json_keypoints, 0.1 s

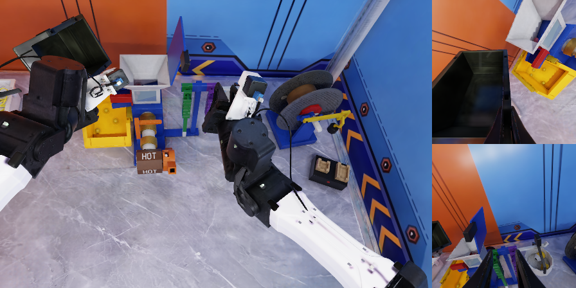R 427 -126 341, 100 4 -2, 3 -97 -25, 31. L 448 171 309, 84 3 -54, -47 -44 -76, 10. Camera 6 2 847, 50 -16 -85, -9 -99 14
{"right": {"points": [306.8, -130.8, 344.0, 425.9, -101.7, 347.7, 427.4, -150.9, 334.9]}, "left": {"points": [347.6, 167.2, 374.0, 441.3, 164.7, 297.6, 455.6, 178.2, 320.8]}}

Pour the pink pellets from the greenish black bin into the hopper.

{"right": {"points": [306.8, -130.8, 344.3, 425.9, -101.4, 347.9, 427.4, -151.2, 334.9]}, "left": {"points": [348.6, 191.9, 368.3, 453.3, 178.2, 310.3, 460.4, 191.4, 323.6]}}
